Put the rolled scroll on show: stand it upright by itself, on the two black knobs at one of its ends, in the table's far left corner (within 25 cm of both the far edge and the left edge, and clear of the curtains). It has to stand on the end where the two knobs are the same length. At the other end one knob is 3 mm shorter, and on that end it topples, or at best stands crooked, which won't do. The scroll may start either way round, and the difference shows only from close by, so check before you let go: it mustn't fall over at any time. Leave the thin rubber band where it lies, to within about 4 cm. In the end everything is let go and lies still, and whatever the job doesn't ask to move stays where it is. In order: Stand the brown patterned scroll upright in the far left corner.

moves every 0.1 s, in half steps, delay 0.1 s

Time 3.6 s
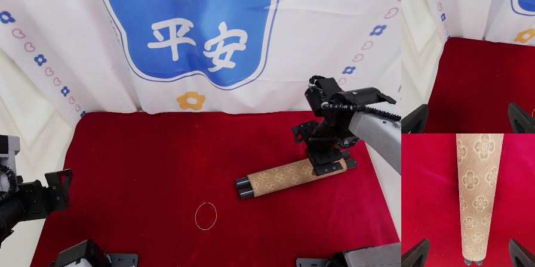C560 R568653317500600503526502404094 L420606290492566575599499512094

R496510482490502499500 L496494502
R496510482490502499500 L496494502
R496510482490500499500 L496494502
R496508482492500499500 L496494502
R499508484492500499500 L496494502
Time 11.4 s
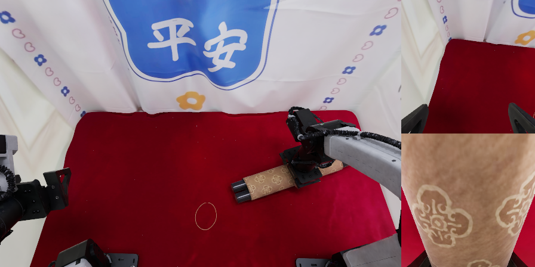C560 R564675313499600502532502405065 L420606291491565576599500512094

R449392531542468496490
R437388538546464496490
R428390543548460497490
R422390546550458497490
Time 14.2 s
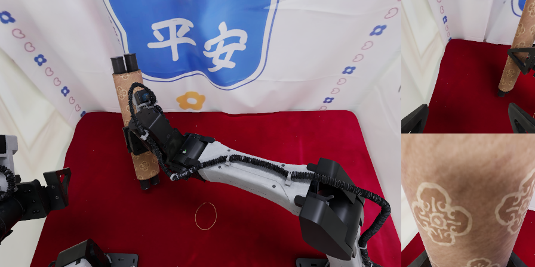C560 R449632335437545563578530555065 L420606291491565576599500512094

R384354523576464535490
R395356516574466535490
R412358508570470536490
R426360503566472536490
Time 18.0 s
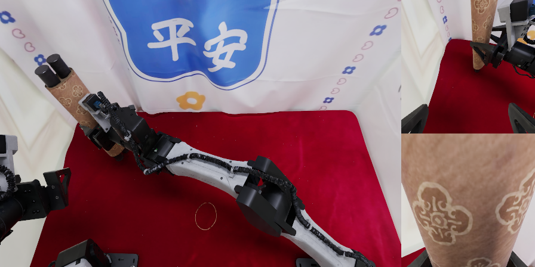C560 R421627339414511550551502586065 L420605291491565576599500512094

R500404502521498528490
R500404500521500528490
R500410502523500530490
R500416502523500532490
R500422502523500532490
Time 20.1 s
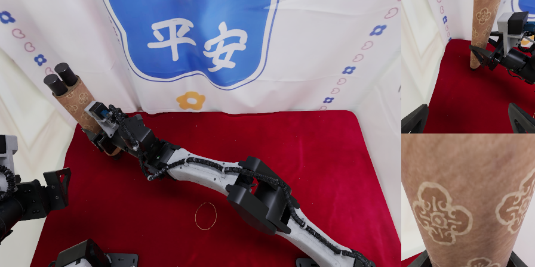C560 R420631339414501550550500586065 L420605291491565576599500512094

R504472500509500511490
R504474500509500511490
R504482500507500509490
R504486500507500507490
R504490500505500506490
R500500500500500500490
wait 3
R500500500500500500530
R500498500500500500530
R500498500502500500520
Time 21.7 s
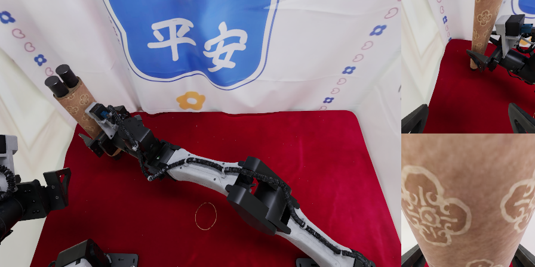C560 R420633339414504550550500586093 L420605291491565576599500512094

R523478488503500506500
R548466475505500506500
R565422466507500513500
R557368468514500525500
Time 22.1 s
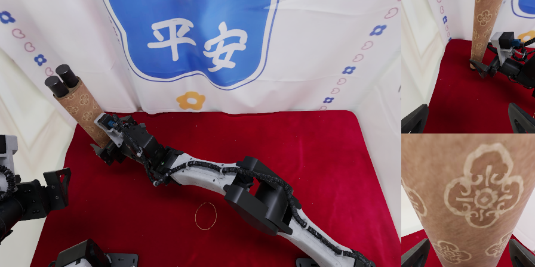C560 R424647336415516550550500586093 L420605291491565576599500512094

R533338483519500532500
R513350493519500534500
R525384488515500527500
R536408481512500519500
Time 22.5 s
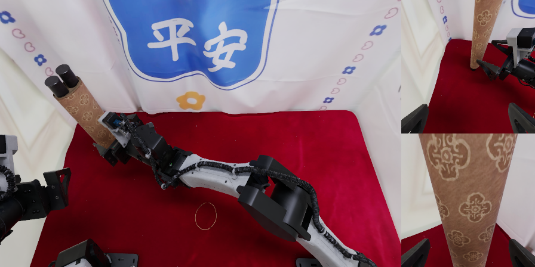C560 R429637334414511550550500586093 L420605291491565576599500512094

R544408476510500517500
R540390478512500523500
R535382483514500525500
R529390485514500525500
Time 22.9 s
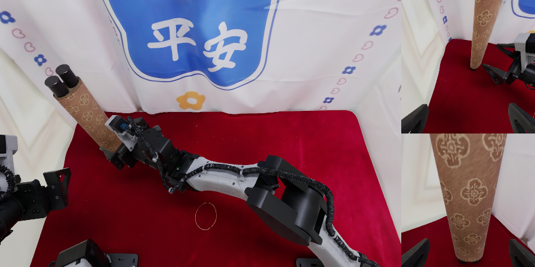C560 R434638331414513550550500586093 L420605291491565576599500512094

R525402486512500523500
R525410488512500521500
R525412488512500521500
R525406488512500521500
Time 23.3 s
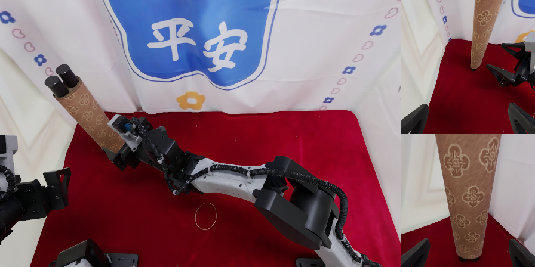C560 R436635329414512550550500586093 L420605291491565576599500512094

R523404488512500521500
R517404490512500521500
R513408493512500521500
R512414495512500521500
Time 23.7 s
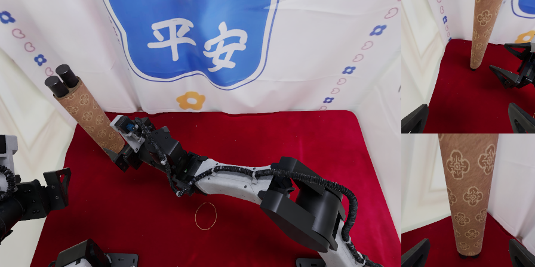C560 R438634328414512550550500586093 L420605291491565576599500512094

R512418495512500521500
R512418495512500521500
R512418495512500519500
R512418495512500519500
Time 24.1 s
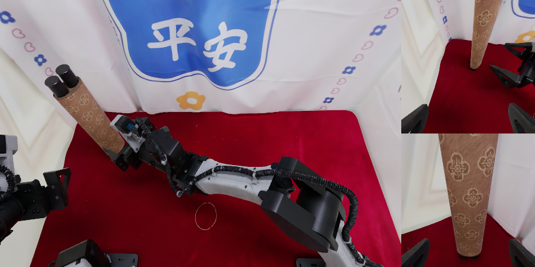C560 R438633328414511550550500586093 L420605291491565576599500512094

R512420495512500519500
R512420495512500519500
R510420495512500519500
R510418495512500519500
R512418495512500519500
R510418495512500519500
R512418495512500519500
R512420495512500519500
R510420495512500519500
R510418495512500519500
R512418495512500519500
R512418495512500519500
R512418495512500519500
R512418495512500519500
R512420495510500519500
R510424495510500519500
R506444497507500515500
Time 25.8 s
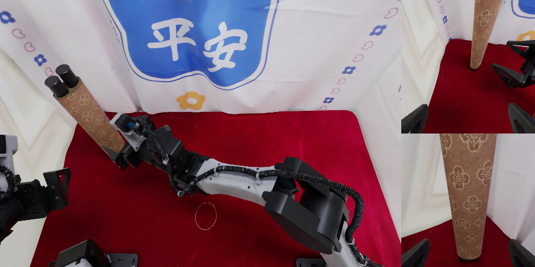C560 R439629328414507550550500587093 L420605291491565576599500512094

R502470500505500510500
R502484500503500506500
R502486500
R502486500
R502484500
R502486500
R502486500
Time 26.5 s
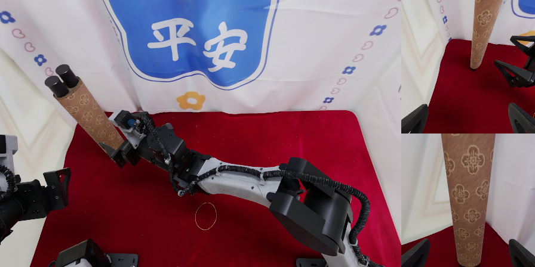C560 R439625328414503550550500587093 L420605291491565576599500512094

R502488500
R502490500
R502488500
R502490500
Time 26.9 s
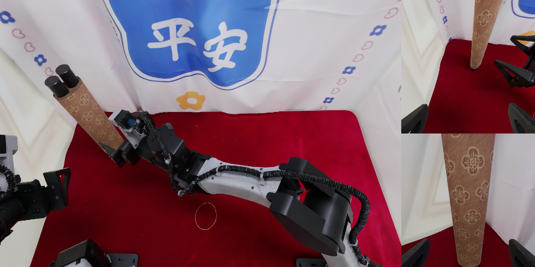C560 R439625328414503550550500587093 L420605291491565576599500512094

R502490500
R502490500
R502490500
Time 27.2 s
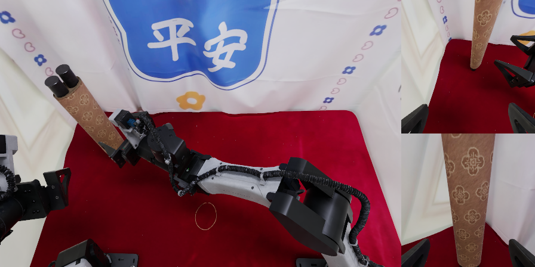C560 R439625328414503550550500587093 L420605291491565576599500512094

done
